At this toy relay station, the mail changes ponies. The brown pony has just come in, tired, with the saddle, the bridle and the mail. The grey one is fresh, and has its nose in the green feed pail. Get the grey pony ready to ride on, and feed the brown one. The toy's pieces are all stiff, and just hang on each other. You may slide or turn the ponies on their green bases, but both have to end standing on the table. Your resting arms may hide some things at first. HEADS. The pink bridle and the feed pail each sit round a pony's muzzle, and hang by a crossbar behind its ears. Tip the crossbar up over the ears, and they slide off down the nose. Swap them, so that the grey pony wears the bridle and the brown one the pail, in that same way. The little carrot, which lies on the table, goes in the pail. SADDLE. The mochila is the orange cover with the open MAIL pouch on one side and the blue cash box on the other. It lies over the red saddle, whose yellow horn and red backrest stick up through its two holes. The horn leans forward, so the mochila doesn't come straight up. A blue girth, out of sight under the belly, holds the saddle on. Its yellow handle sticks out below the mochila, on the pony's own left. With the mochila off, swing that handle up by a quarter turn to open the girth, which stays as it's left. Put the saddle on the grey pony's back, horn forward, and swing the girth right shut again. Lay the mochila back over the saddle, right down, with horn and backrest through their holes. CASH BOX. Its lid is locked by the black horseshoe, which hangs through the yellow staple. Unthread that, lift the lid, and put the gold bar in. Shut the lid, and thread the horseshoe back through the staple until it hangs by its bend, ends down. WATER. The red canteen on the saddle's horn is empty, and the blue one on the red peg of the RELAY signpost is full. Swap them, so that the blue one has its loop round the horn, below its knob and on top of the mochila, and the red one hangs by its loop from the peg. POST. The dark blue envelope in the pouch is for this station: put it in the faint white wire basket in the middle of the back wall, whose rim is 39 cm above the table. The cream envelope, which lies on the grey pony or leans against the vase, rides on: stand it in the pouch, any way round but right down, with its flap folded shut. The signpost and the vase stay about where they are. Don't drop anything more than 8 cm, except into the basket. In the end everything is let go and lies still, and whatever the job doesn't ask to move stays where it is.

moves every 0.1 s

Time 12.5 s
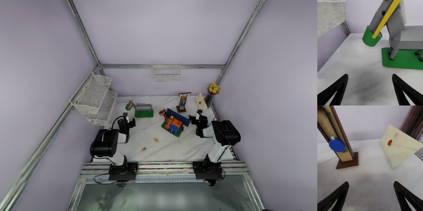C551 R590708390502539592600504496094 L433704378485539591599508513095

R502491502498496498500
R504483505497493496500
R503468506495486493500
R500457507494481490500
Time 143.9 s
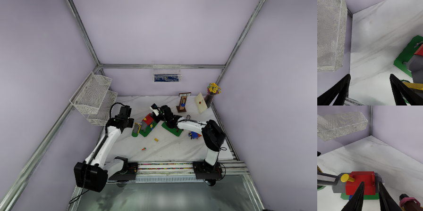C551 R489678373430546554561500579027 L437675354471578555594535501085

R508501462498500498472
R496509461497500498472
R489517463496500498490
R491519473496501498500
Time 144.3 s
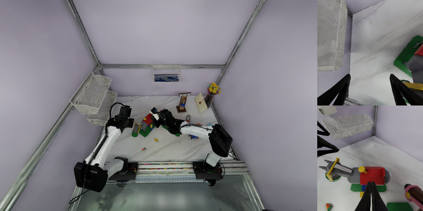C551 R488676362429546553559499580000 L437675354471578555594535501085

R496520485497503498500
R499519492498503499500
R499519495498503500500
R498520495
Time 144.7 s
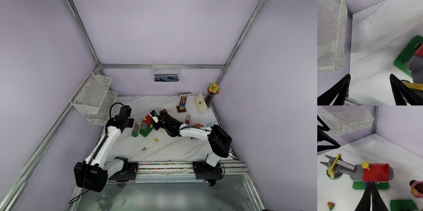C551 R487680359430547554561499579000 L437675354471578555594535501085

R497520494
R496521494
R497524494497500498500
R497527494497500498500
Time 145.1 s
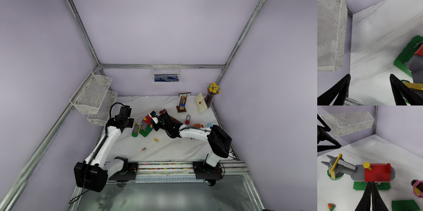C551 R487680358430545555561500579000 L437675354471578555594535501085

R497526495497500497500
R498526495497500497500
R498525496496500497500
R498524497496500497500
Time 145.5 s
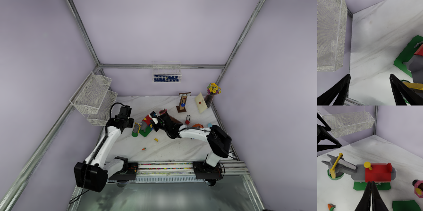C551 R486680358430545555561499579000 L437675354471578555594535501085

R498524497496500497500
R498524497496500497500
R499522496497500497500
R500513497498500498500
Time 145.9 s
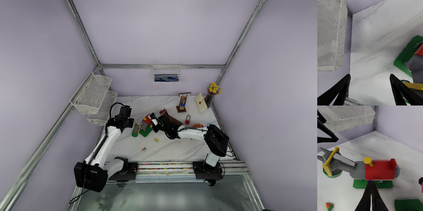C551 R486686357431549553561500579000 L437675354471578555594535501085

R500503499
R499497501
R499497501
R500498501
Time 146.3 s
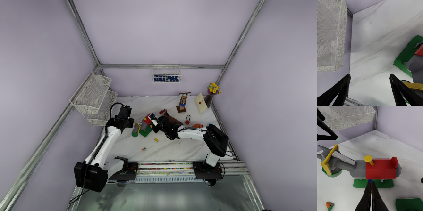C551 R486687357431549553561500579000 L437675354471578555594535501085

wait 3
R499507500
R498516499501501500500
R499525498
R502532497
